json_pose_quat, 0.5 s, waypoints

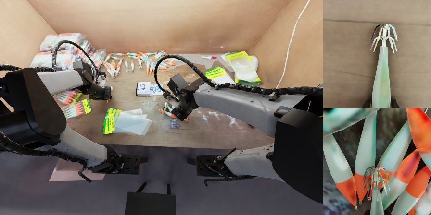R 229 -63 28, 6 7 -100, 73 -68 -1, 14. L 335 337 15, 23 0 -97, 3 -100 0, 19. Camera 29 6 568, 40 4 -91, 2 -100 -4
{"right": {"position": [0.229, -0.063, 0.028], "rotation": [0.021, -0.917, -0.397, -0.042], "gripper": 0.014}, "left": {"position": [0.335, 0.337, 0.015], "rotation": [0.001, 0.993, 0.015, 0.117], "gripper": 0.019}}

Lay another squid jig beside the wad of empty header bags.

{"right": {"position": [0.243, -0.068, 0.077], "rotation": [0.019, -0.927, -0.372, -0.045], "gripper": 0.000}, "left": {"position": [0.338, 0.338, 0.050]}}
